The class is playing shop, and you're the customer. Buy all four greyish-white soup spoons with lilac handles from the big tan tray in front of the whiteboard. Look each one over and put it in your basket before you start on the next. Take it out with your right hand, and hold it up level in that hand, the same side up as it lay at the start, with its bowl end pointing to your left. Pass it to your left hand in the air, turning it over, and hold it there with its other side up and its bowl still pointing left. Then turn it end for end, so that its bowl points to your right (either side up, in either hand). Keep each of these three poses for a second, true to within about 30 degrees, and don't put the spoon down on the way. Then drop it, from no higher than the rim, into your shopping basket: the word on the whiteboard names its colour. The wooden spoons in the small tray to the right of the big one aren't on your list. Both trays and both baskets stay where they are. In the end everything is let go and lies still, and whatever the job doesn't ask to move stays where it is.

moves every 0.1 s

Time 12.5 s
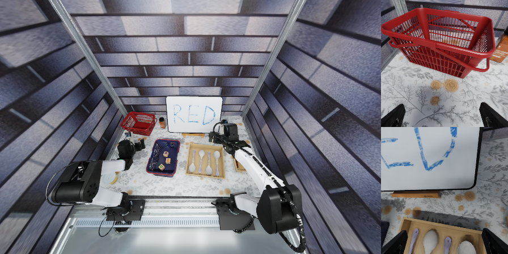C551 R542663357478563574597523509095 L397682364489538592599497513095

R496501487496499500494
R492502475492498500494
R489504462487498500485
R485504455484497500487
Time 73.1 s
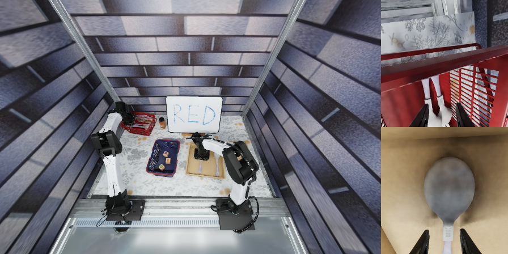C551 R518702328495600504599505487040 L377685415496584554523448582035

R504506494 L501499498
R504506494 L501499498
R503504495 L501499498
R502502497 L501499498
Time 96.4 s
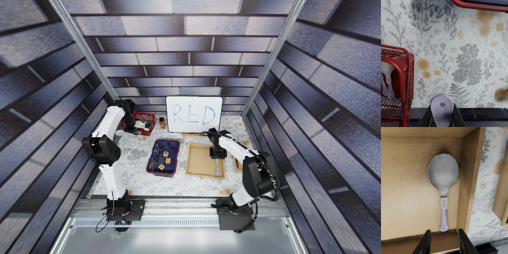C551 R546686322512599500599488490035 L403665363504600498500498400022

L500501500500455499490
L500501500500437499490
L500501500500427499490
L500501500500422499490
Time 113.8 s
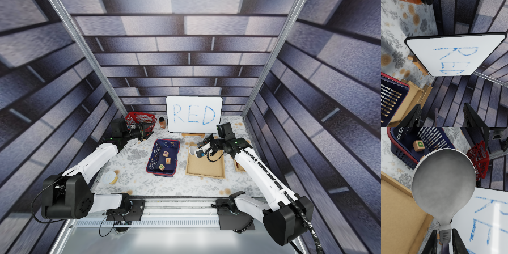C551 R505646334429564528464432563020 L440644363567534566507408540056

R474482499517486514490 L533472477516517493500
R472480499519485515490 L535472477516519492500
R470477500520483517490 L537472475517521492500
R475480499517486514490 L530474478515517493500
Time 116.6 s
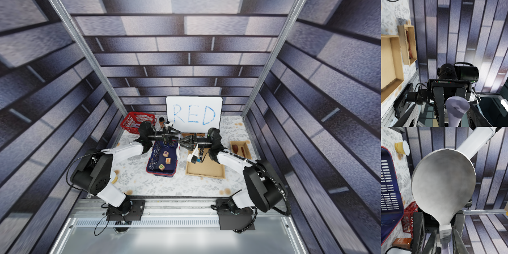C551 R477632331400504499496400498020 L485638341600500504500400505061

L501488501506500498500
L501489501506500498500
L501491500505500498500
L500494499504500499500
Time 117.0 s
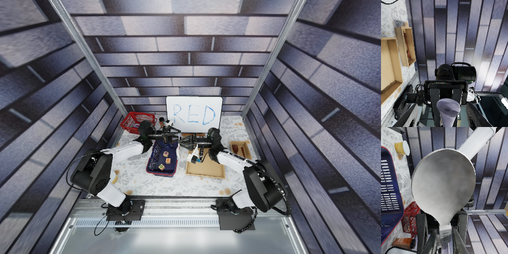C551 R477633331400504499496400498020 L486636342600498504498400502061

L500496499
L500497499
L500497499
L500498499
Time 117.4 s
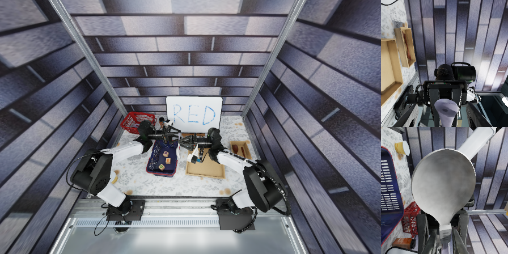C551 R477633331400504499496400498020 L486636342600498504498400500061

L500498499
L500498499
L500498499
L500498499
L500498499
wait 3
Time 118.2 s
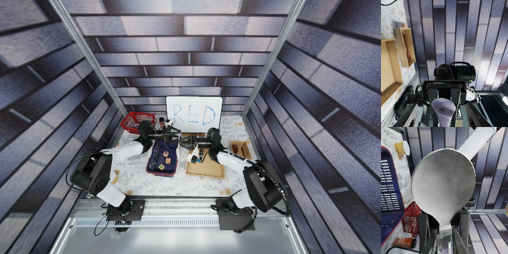C551 R477633331400505499495400499020 L486635341600498504498400499061

hold
hold
hold
hold
L500501500499500500460
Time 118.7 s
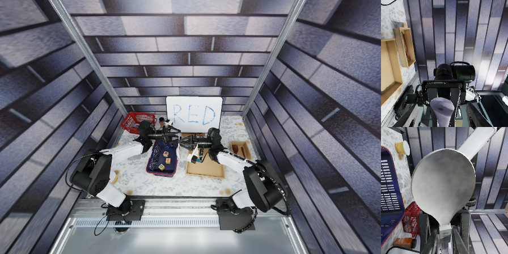C551 R477633331400505499495400499020 L486635341600498504498400499052

L500501500499500500460
L500501500499500500460
L500501500499500500478
L500501500499500500480
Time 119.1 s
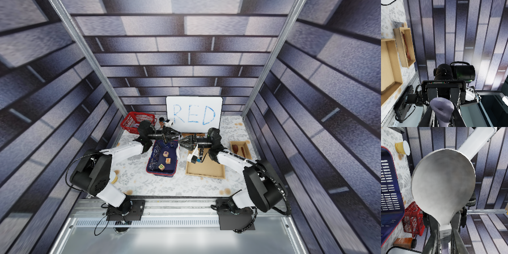C551 R477633331400505499495400499020 L486635341600498504498400499021

L500501500499500500480
L500501500499500500480
R500500500500500500521
R500500500500500500521
R500500500500500500518
hold
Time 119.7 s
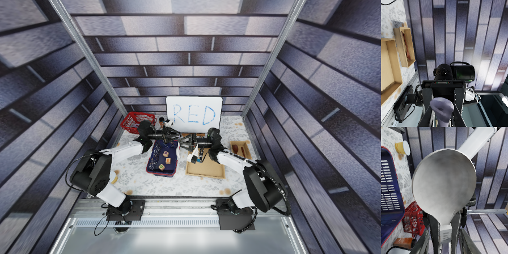C551 R477633331400505499495400499040 L486635341600498504498400500021

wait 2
R511500500 L497501500
R522500500 L494501500
R535500501500505500500 L483501501505500506490
R542498502501510501500 L473502500510501513490
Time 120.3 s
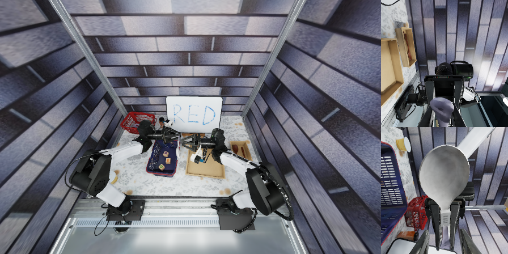C551 R483633332400505504495400499040 L484636342600501505501400499021

R544498502501513501500 L465502501515502518490
R543499503500515500500 L462503499517504520490
R542500509500516500500 L462515493515507522490
R542503512499517500500 L460526489512508524490
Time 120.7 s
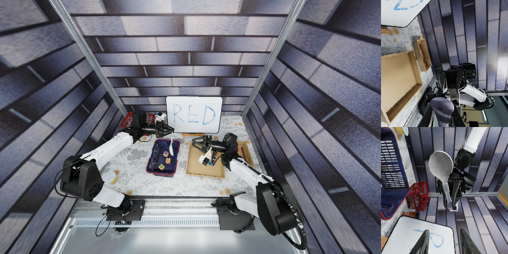C551 R498632332402504520496400497040 L474631346598516508517404478021

R537506515498517500500 L458529489511509525490
R533508516497516500500 L457532492511509525490
R527506515498513500500 L457534491509511525490
R524505514498512500500 L459533489508512524490
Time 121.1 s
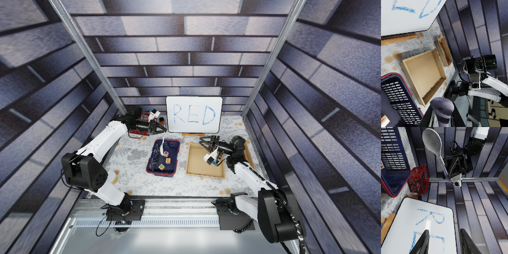C551 R508634337407504535495400499040 L462636349592538509538416461021

R520505513498510500500 L460530489508513523490
R518504511498509500500 L461526490509514522490
R515504510499508500500 L461524493509514521490
R514504509499508500500 L462523496508515521490
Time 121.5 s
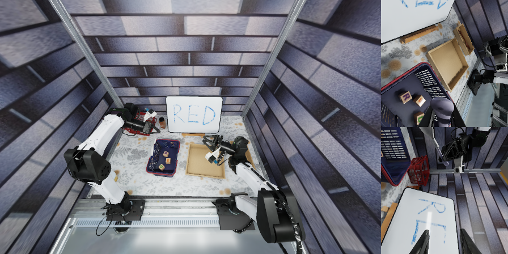C551 R513635340409504542495400500040 L452641349584554507549431447021

R512503508499507501500 L462524497507515520490
R512502508500506501500 L462524497507516520490
R509500507500505501500 L462524497506517520490
R507499505500503500500 L463523498506517520490
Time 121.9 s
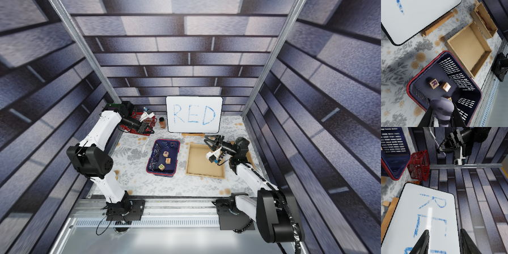C551 R516636341412504547495400500040 L439647353569572507555454430021

R505500504 L464523499506518519490
R505500504 L465523499506518518490
R504500503 L465523500505518518490
R504500503 L466522501505519518490
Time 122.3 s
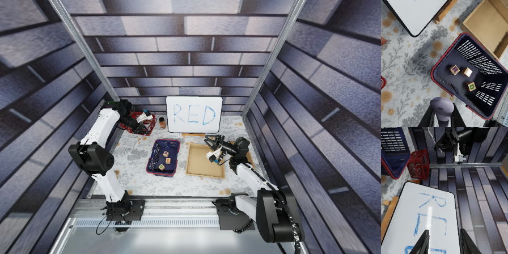C551 R516636342412504548495400500040 L429651356555583507550474417021

R503500503 L467522502504519518490
R502500502 L467522501502520518490
L467522501501520519490
L467523501500520519490
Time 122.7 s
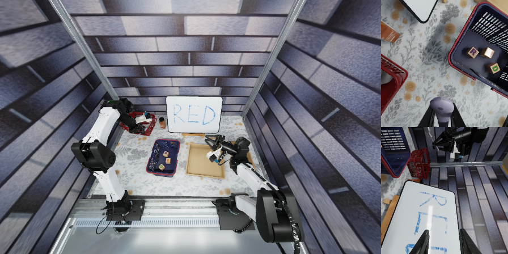C551 R517636342413505548495400501040 L420656359539592508538492408021

L469522500498521519490
L470521501497521518490
L477518498496516513490
L480517495494515512490
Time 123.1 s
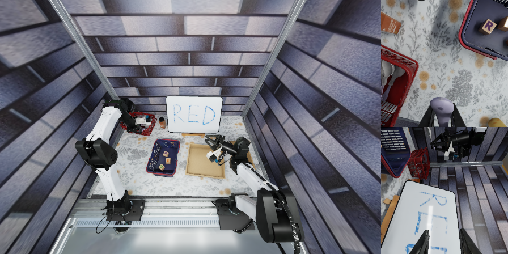C551 R517636342413505548495400501040 L412659362523597507523502403021

L482516494494514511490
L483516496493514510490
L487516494493511507490
L490515494493510506490
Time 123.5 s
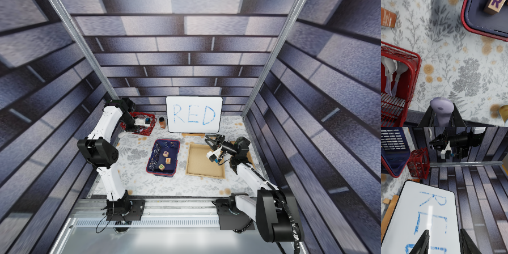C551 R517636342413505548495400501040 L408661364514599506512504401021

L490514493492510506490
L490515494492510507490
L490515495492511507490
L491515493492510506490
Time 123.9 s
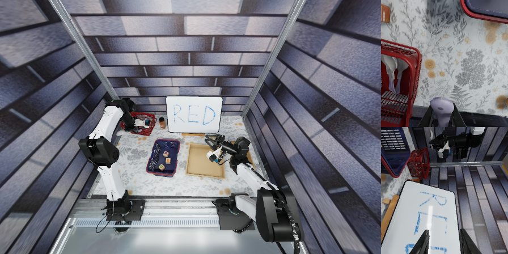C551 R517636342413505548495400501040 L404662365507600505504505400021

L494512493492508504490
L497511492493505502490
L499511492493504501490
L500511491492503500490
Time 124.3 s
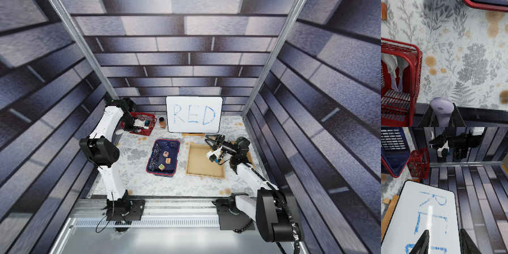C551 R517636342413505548495400501040 L403662365504600505500505400021

L501511491492502500490
L501511491492502499490
L501510491493502499490
L501506492495501499490
